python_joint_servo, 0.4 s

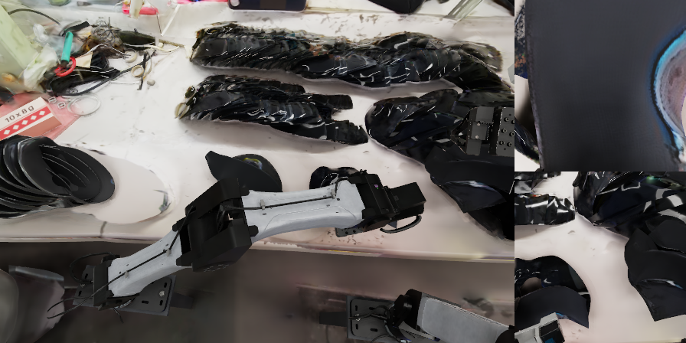R joints -12 76 98 -83 -7 -10, 276 -337 315, 51 1 -86, 1 -100 -1, 95. L joints -71 142 127 -65 -23 5, 234 -170 51, 42 -3 -91, -88 -28 -39, 67. Camera -22 13 703, 45 3 -89, 11 -99 2
right.servo_j([-0.205, 1.321, 1.716, -1.449, -0.114, -0.182])
right.gripper.move(0.095)
left.servo_j([-1.232, 2.472, 2.210, -1.127, -0.393, 0.095])
left.gripper.move(0.067)

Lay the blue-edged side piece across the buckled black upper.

left.servo_j([-1.233, 2.472, 2.217, -1.121, -0.398, 0.087])
left.gripper.move(0.062)
